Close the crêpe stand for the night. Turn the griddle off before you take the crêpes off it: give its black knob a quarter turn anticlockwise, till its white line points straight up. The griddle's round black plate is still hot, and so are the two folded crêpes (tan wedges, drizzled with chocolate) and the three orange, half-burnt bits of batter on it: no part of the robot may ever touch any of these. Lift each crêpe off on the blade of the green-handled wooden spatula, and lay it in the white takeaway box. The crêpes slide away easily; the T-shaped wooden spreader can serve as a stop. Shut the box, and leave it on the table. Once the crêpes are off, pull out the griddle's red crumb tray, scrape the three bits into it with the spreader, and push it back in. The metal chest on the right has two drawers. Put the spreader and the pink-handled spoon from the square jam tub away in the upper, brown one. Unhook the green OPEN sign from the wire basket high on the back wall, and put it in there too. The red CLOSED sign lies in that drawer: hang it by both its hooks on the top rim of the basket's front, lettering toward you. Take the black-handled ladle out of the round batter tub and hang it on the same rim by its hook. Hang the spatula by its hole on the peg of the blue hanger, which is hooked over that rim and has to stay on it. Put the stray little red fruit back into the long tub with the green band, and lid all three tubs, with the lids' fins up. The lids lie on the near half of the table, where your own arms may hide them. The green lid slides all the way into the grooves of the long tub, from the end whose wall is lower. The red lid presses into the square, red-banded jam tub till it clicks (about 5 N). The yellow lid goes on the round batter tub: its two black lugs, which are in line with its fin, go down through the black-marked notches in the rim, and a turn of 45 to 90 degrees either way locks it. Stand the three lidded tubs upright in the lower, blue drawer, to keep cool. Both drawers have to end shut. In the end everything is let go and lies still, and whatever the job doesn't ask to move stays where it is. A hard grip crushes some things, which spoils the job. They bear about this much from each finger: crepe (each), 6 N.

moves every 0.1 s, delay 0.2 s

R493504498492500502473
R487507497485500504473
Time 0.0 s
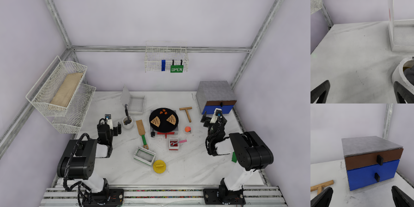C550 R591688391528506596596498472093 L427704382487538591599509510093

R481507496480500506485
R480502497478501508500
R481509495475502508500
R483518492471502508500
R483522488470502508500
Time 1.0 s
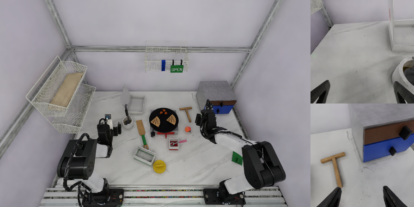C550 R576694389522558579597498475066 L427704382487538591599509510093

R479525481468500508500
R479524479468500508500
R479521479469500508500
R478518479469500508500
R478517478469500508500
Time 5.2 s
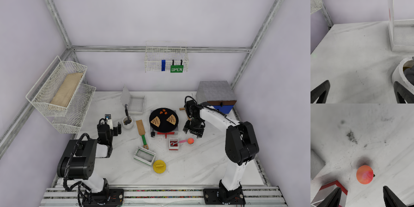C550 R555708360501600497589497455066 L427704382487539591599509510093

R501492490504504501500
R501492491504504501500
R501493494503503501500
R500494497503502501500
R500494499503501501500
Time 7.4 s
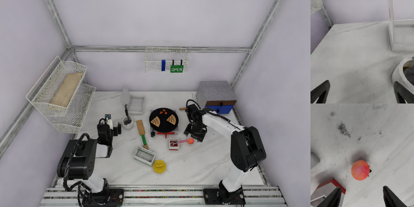C550 R555710356500600501587501450066 L427704382487539591599509510093

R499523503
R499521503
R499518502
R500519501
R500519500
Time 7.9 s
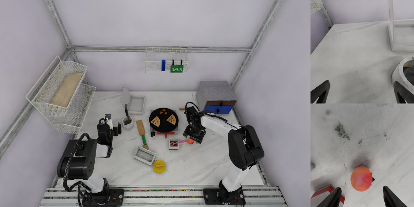C550 R555715356500600501587501450066 L427704382487539591599509510093

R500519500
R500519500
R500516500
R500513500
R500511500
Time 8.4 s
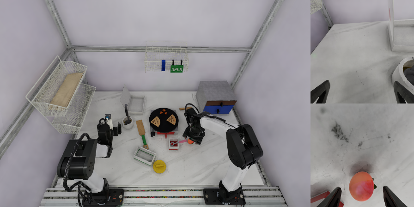C550 R555718356500600502587501450066 L427704382487539591599509510093

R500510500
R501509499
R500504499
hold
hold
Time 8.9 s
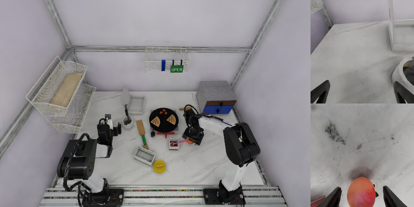C550 R555721356500600499587499450066 L427704382487539591599509510093

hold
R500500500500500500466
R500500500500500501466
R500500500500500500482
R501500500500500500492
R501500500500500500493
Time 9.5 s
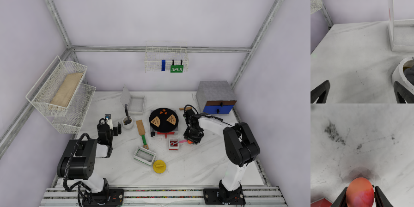C550 R555721356500600500586499450040 L427704382487539591599509510093

R501500500500500500493
R501488500
R501476500
R494459511
R487444523502499501490
R475440525502498501490
R468450516
R466469498494497498504
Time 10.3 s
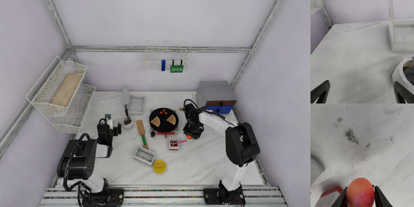C550 R550706365497600505587505450039 L427704382487539591599509510093

R466480488493498497500
R467485482494499497490
R465486482496499498490
R463488481498500499504
R463491481
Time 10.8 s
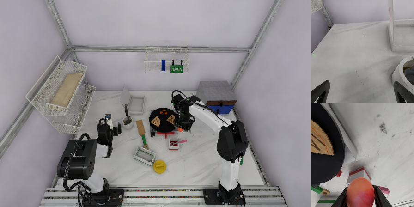C550 R534697364499600501590502456039 L427704382487539591599509510093

R463494480499501499490
R463495481
R463497480499501499504
R464497479
R464498478499501499490
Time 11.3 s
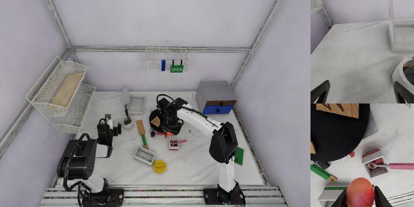C550 R517696355499600500591501459039 L427704382487539591599509510093

R465499478
R465500477500502500504
R466501477
R466502476500502499490
R466502477
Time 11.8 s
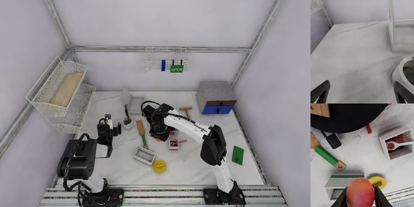C550 R502697346499600500592501461039 L427704382487539591599509510093

R478501484500502499504
R483501486
R486500488500503499490
R484499489
R486500490500502499504
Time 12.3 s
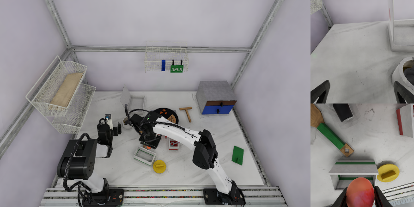C550 R491698338499600500592501461039 L427704382487539591599509510093

R488500489
R491500492500501499490
R494500494
R494499495500501499504
R493499495
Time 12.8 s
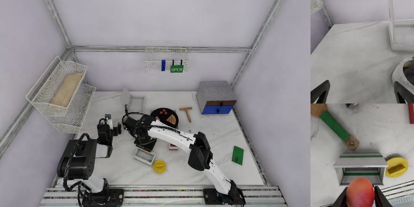C550 R485699334499600500592501460039 L427704382487539591599509510093

R493499494500500499490
R494500493
R497499495500500499504
R499499498
R501498500500501499490
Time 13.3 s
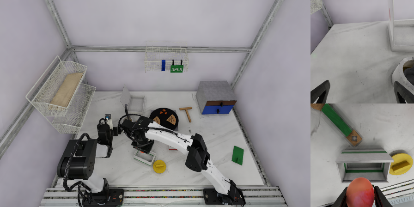C550 R482700332499600500592501460039 L427704382487539591599509510093

hold
R501498500500501499504
hold
R501499500500500500490
hold
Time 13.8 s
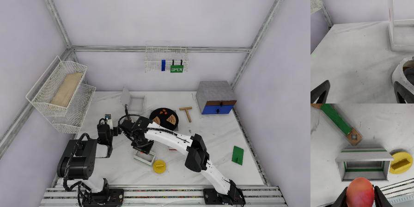C550 R482699332499600500591501460039 L427704382487539591599509510093

R501500500500500500504
R502510499
R503520499499500500490
R502528499
R497523502501500504504
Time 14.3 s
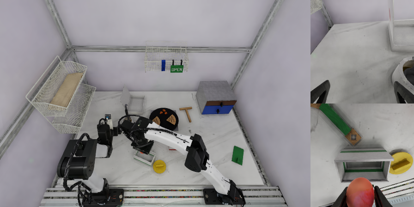C550 R484704331503600498591497459039 L427704382487539591599509510093

R493510504502499506500
R491506505503499507490
R491503504503499507490
R494506503502500506504
R495501503502500505500
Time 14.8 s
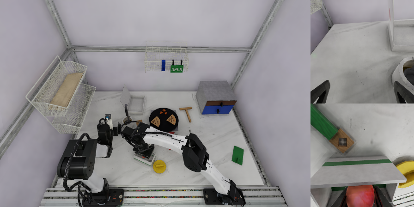C550 R484715331504600497591495459039 L427704382487539591599509510093

R495499503502500506490
R495498503502499505490
R497500502502499504504
R496497503502499505500
R497499502502499504490
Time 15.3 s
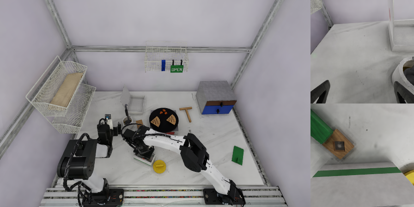C550 R484719331503600497591496459039 L427704382487539591599509510093

R497500502502500504490
R497498502502500504504
R498497502501500503500
R498497502501499503490
R498497502
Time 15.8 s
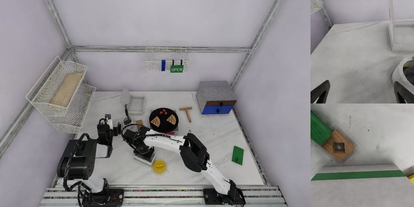C550 R484720331502600498591497459039 L427704382487539591599509510093

R498497502501499503504
R498497502
R498497502501500502490
R498497501
R498497501501499502504
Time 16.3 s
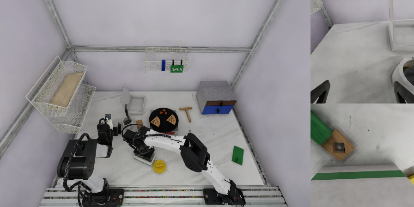C550 R484720331501600498591498459039 L427704382487539591599509510093

R498498501
R498498501501499501490
R498498501
R499498500500500500504
R500498501
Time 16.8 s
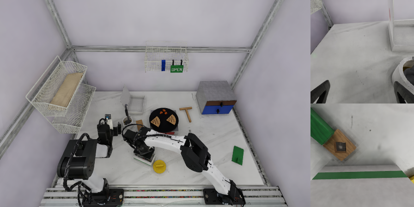C550 R484720331500600499592499460039 L427704382487539591599509510093

R500498500500500500490
R500498500
R499498500500500500504
R499498501500500500514
R499498501500500501511
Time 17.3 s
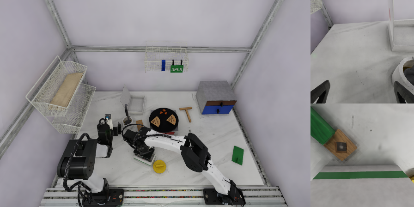C550 R484720331500600499592500460039 L427704382487539591599509510093

R499498500500500500507
R500499499
R501499499
R502500500
R503501499
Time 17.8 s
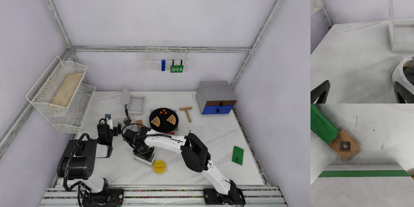C550 R483719331498600499592501460050 L427704382487539591599509510093

R502501499
R502489499
R502477499
R504460501 L509489500502503499460
R507449501501500500500 L518477499505506498460
R520456505504499498500 L529469499508510496465
